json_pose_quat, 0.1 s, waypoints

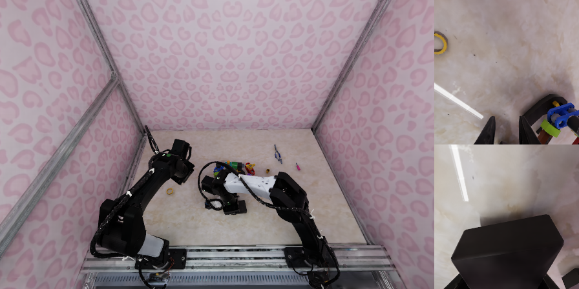R 203 -4 33, 1 -26 -97, 100 6 0, 57. L 317 213 140, 35 -10 -93, 73 -59 34, 25. Camera -133 67 872, 66 0 -75, -1 -100 -1
{"right": {"position": [0.203, -0.004, 0.033], "rotation": [0.096, 0.679, 0.722, -0.091], "gripper": 0.057}, "left": {"position": [0.317, 0.213, 0.140], "rotation": [0.127, 0.881, 0.436, 0.136], "gripper": 0.025}}

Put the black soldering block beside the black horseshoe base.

{"right": {"position": [0.203, -0.004, 0.019], "rotation": [0.094, 0.680, 0.721, -0.091], "gripper": 0.015}, "left": {"position": [0.316, 0.212, 0.140], "rotation": [0.126, 0.881, 0.436, 0.130], "gripper": 0.026}}
